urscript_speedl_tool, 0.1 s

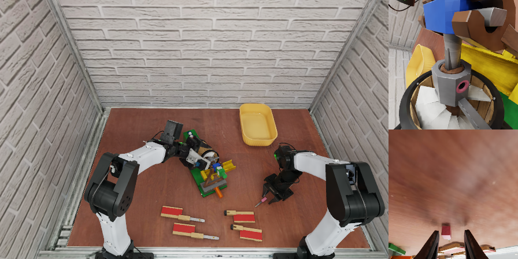R 302 879 363, -30 94 -18, 55 1 -84, 34. L 45 773 500, 82 55 18, -37 74 -57, 71. Camera 901, 0 77 63, 100 0 0

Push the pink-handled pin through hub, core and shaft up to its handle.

speedl(in_tool([0.001, 0.001, 0.006, 0.00, 0.00, 0.00]), a=5) # right
rq_move(168) # right
speedl(in_tool([0.000, 0.000, 0.000, 0.00, 0.00, 0.00]), a=5) # left
rq_move(175) # left
